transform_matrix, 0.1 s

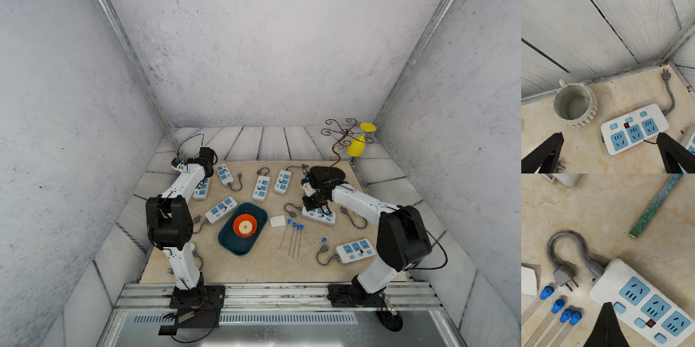R 358 -177 82, 26 9 -96, 32 -95 0, 0. L 449 415 181, 29 71 -65, 94 -32 7, 95. Camera -55 60 801, 66 0 -75, -1 -100 0
right matrix: 0.911 0.319 0.261 0.358 0.306 -0.948 0.090 -0.177 0.277 -0.002 -0.961 0.082; gripper: 0.000
left matrix: 0.160 0.944 0.289 0.449 0.629 -0.322 0.707 0.415 0.761 0.069 -0.645 0.181; gripper: 0.095

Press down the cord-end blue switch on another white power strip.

right matrix: 0.929 0.310 0.204 0.343 0.303 -0.951 0.070 -0.192 0.215 -0.003 -0.977 0.073
left matrix: 0.159 0.944 0.289 0.449 0.628 -0.323 0.708 0.415 0.762 0.070 -0.644 0.181
